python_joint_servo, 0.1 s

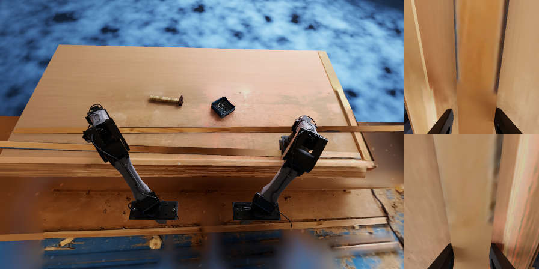R joints -32 112 73 -51 0 60, 292 -407 15, -1 3 -100, -100 3 1, 39. L joints 35 126 93 -59 -11 -55, 311 489 18, -15 14 -98, 99 -1 -15, 47. Camera -181 41 1003, 50 -2 -86, 0 -100 3
right.servo_j([-0.558, 1.962, 1.266, -0.885, -0.005, 1.039])
right.gripper.move(0.039)
left.servo_j([0.609, 2.196, 1.624, -1.037, -0.189, -0.958])
left.gripper.move(0.047)

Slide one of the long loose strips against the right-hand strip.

right.servo_j([-0.580, 1.971, 1.290, -0.882, 0.006, 0.991])
right.gripper.move(0.000)
left.servo_j([0.607, 2.198, 1.632, -1.070, -0.196, -0.962])
left.gripper.move(0.046)
